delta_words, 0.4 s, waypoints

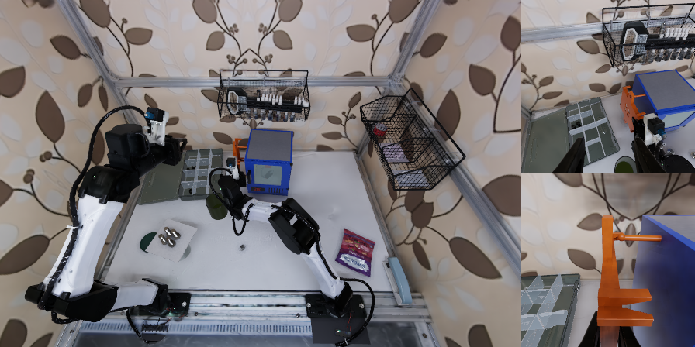R -121 723 618, 0 8 100, 100 2 -1, 15. L -259 454 495, 25 36 90, 96 -1 -27, 44. Camera 895, -1 78 63, 100 2 0

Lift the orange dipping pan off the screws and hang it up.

R down 5 tipnear 1 tipright 1 close 15 L right 0 tipaway 0 open 1
